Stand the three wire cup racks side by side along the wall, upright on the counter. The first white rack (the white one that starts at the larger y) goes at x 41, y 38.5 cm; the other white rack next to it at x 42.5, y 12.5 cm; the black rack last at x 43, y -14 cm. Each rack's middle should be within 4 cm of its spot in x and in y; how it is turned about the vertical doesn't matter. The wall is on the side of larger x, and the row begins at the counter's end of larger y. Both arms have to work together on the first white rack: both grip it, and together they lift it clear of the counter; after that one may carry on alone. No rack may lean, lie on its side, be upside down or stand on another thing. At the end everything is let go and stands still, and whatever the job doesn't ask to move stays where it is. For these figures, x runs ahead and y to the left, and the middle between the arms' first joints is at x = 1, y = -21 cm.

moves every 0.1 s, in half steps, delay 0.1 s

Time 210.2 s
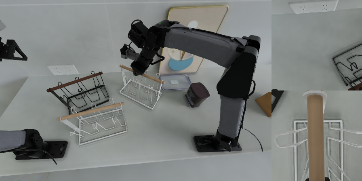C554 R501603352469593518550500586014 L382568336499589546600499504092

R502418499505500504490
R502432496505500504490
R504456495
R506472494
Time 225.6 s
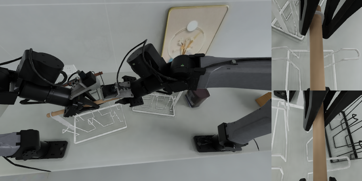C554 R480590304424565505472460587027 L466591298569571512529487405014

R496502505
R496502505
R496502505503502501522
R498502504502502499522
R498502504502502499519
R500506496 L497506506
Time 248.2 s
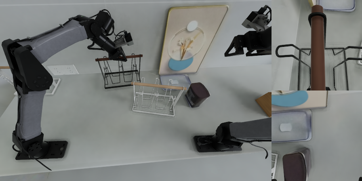C554 R606570347497589546600502504091 L487598375563577513517503402014

L500492500
L498492501
L498492501
L498492501
L498492501
L498492501
L500492500
L500492500
L499504503
L499516505
L499526505
L500538504
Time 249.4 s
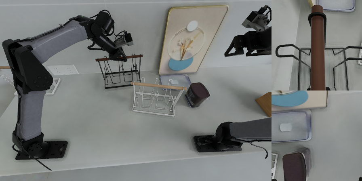C554 R606570347497589546600502504091 L487599375563576513517503401014

L499536503
L501526502
L502510503505500497540
L497508499503498501540
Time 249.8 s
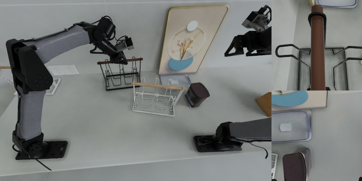C554 R606570347497589546600502504091 L488604376564576512516503401019

L494506497501498502535
L490506492498498504508
L488508491496498505500
L487510489497496506500
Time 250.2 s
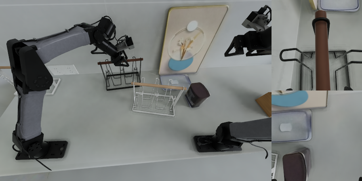C554 R606570347497589546600502504091 L489603377565574514516505401059

L488508488497498506500
L489504493
L493500500
L493502500
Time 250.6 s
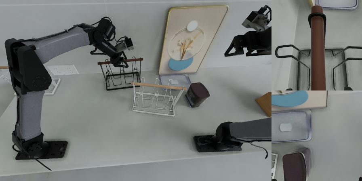C554 R606570347497589546600502504091 L488604376565575513516504401059

L489490497
L484478496
L476444491
L472412491
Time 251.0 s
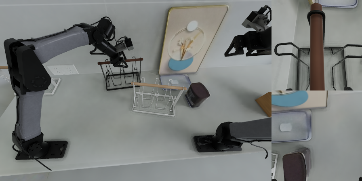C554 R606570347497589546600502504091 L487604375564576513516503401059

L475398489503498498500
L477408484
L502442455500502496500
L528458437502506492500
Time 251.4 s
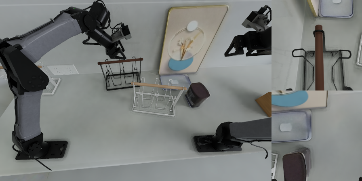C554 R606570347497589546600502504091 L486588374566574517517507402059

L559478403504510486500
L593482385510514478500
L615480384512516477500
L621474399511516480500
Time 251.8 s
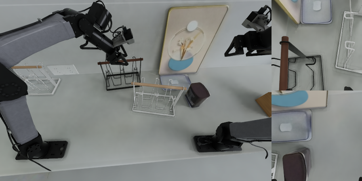C554 R606570347497589546600502504091 L492585355569572511508507401059

L630466421509518488505
L629474427502518499505
L621488434502516503500
L603528430494514510500
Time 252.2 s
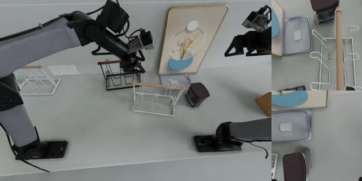C554 R606570347497589546600502504091 L516572336577563505492517402064

L567568444490508518500
L550570466490502518500
L530556492492498514500
L519540509494494510500
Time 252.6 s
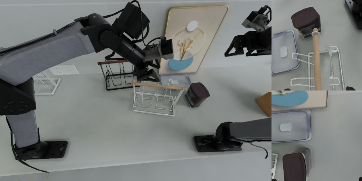C554 R606570347497589546600502504091 L524576325575566498484515402064

L514536515493494509500
L513538514493494509500
L513544514492494510500
L513546514492494510500
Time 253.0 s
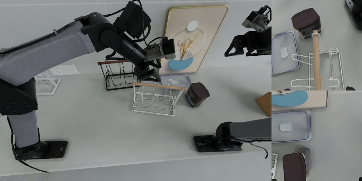C554 R606570347497589546600502504091 L524576325575566498484515402064

L512542512493494509500
L507528508494496506500
L502506503
L500492500
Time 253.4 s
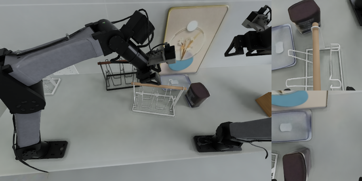C554 R606570347497589546600502504091 L526582326571570498486511402064

L500490500
L500496500
L500496500
L500496500
L500496500
L500496500
L500496500
L500496500
L500496500
L500496500
hold
L510508501
L518518503500498500500
L531542505500496500500
L542566508498494501500
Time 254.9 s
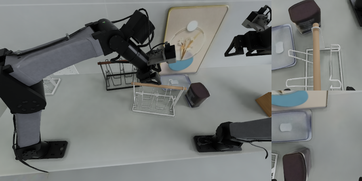C554 R606570347497589546600502504091 L526582327572570498487510401064

L547592512499494503500
L548612511499496505500
L544608509
L542590508
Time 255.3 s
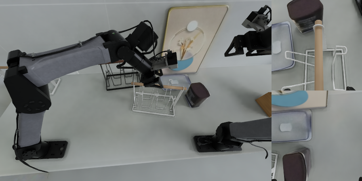C554 R606570347497589546600502504091 L530591328571570498489509401064

L534566506502498499484
L528552504503498498484
L522540501502498499491
L516538500
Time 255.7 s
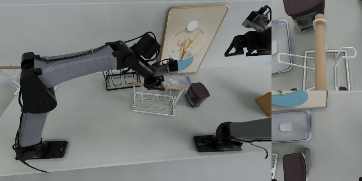C554 R606570347497589546600502504091 L533598329571570499489509401049

L513536499
L511538498
L510540497
L510540497
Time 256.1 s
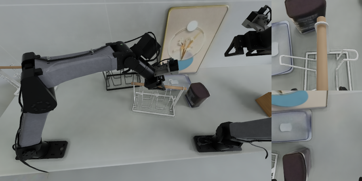C554 R606570347497589546600502504091 L534598329572569499489510401048

L508536498
L506522499
L503506501
L501496502
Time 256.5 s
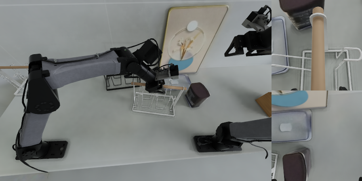C554 R606570347497589546600502504091 L535603329570571499489509401048

L501494502
L498496501
L497496499
L497496499
L497496499
L497496499
L497496499
L497496499
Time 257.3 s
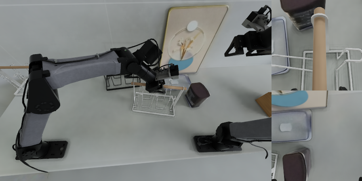C554 R606570347497589546600502504091 L535604329571571499490509401048

L500494500
L500492500
L500492500
L500492500502500499460
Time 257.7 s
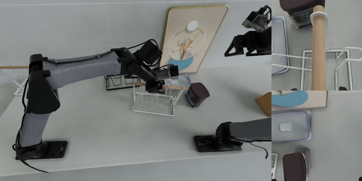C554 R606570347497589546600502504091 L535604329570571499490509401048

L500492500502500499460
L500492500502500499473
L500492500501500497486
L500492500501500497487
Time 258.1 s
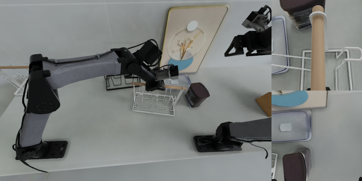C554 R606570347497589546600502504091 L535604329570571499490509401014

L500492500501500497487
L500492500
L500492500
L500486500
L500480500
L500460500
L502442499
L502422499
L505408501
L506428503
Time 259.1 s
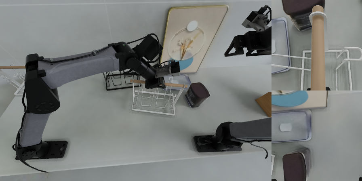C554 R606570347497589546600502504091 L535597329571571500490510401014

L503464501
L499500498495502507490
L501516497495502507490
L503514498497502506490
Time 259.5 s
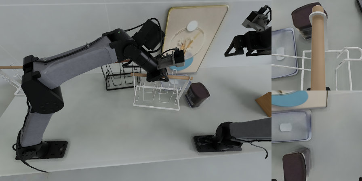C554 R606570347497589546600502504091 L535588329572569500490511401014

L504502500
L508494502
L509490504
L508492502
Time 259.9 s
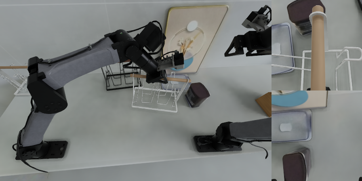C554 R606570347497589546600502504091 L535590329570572499490509401014

L503496501
L502500499
hold
hold
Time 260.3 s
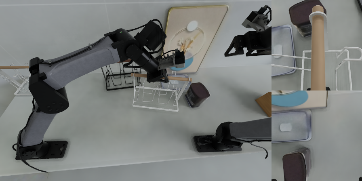C554 R606570347497589546600502504091 L535589329570571499490509401014

hold
L485496502
L471492506501500497490
L438488501501496497490
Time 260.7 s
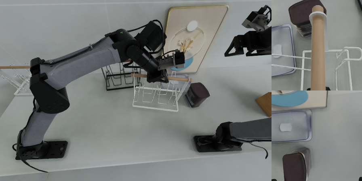C554 R606570347497589546600502504091 L535593329569573499490508401014

L410462501503492494490
L411424506509492483490
L428396512515492475490
L427412506515490475490
